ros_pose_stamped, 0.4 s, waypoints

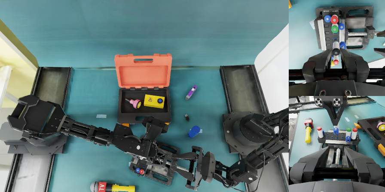R -139 -110 119, 26 91 -31, 96 -28 0, 33. L -114 -5 132, 4 -4 -100, -37 -93 2, 17. Camera -202 -7 873, 42 1 -91, 0 -100 -2
right_pose: {position: {x: -0.1395, y: -0.1104, z: 0.1189}, orientation: {x: -0.648, y: -0.487, z: -0.468, w: 0.353}}
right_gripper: {position: 0.0329}
left_pose: {position: {x: -0.1139, y: -0.0054, z: 0.1316}, orientation: {x: 0.982, y: -0.186, z: 0.021, w: 0.015}}
left_gripper: {position: 0.0166}

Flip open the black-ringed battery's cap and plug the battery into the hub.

right_pose: {position: {x: -0.1391, y: -0.1106, z: 0.1190}, orientation: {x: -0.648, y: -0.486, z: -0.469, w: 0.353}}
right_gripper: {position: 0.0336}
left_pose: {position: {x: -0.1118, y: -0.0046, z: 0.1173}, orientation: {x: 0.984, y: -0.177, z: 0.011, w: 0.017}}
left_gripper: {position: 0.0000}
